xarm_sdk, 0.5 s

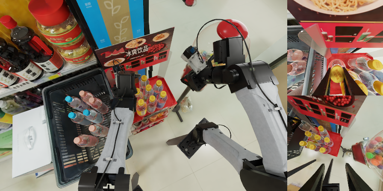R 227 -312 345, 56 0 -83, -1 -100 -1, 50. L 426 -106 240, 67 -24 -70, -33 -94 1, 29. Camera 140 3 830, 28 -24 -93, -66 -75 0
right.set_servo_cartesian([227.1, -312.2, 344.6, -179.6, -34.3, -0.7])
right.set_gripper_position(460)
left.set_servo_cartesian([425.7, -106.3, 239.8, 179.1, -45.2, -18.5])
left.set_gripper_position(263)

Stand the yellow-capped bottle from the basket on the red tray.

right.set_servo_cartesian([226.3, -309.4, 351.5, -179.7, -35.3, 0.3])
right.set_gripper_position(464)
left.set_servo_cartesian([421.4, -99.8, 205.4, 180.5, -44.4, -18.2])
left.set_gripper_position(109)
